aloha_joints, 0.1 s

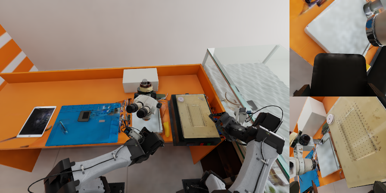R joints -43 60 64 -67 -49 9, 239 -311 259, 73 35 -58, -30 -61 -74, 92. L joints -61 78 51 -36 -36 -103, 235 37 132, 69 -5 -72, 55 -61 56, 71. Camera -53 30 841, 63 -1 -78, -4 -100 -2
[-1.066, 1.366, 0.898, -0.628, -0.621, -1.802, 0.77, -0.759, 1.040, 1.110, -1.173, -0.856, 0.151, 1.00]

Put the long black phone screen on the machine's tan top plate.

[-1.130, 1.416, 0.933, -0.579, -0.622, -1.847, 0.71, -0.804, 1.010, 1.063, -1.141, -0.954, 0.209, 1.00]
